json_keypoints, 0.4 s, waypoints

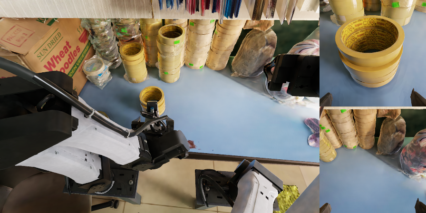R 191 -245 304, 83 0 -56, 0 -100 -1, 92. L 209 65 40, 91 11 -41, 10 -99 -4, 90. Camera -82 -5 552, 56 8 -83, 8 -100 -4
{"right": {"points": [90.9, -245.6, 370.5, 190.8, -189.4, 304.4, 190.5, -301.2, 303.3]}, "left": {"points": [100.5, 51.6, 88.9, 214.8, 9.8, 37.7, 203.6, 119.5, 42.1]}}

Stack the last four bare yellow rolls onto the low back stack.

{"right": {"points": [91.0, -245.6, 370.6, 190.9, -189.4, 304.5, 190.6, -301.2, 303.5]}, "left": {"points": [105.7, 52.4, 78.5, 222.9, 12.6, 31.4, 207.9, 123.4, 33.3]}}
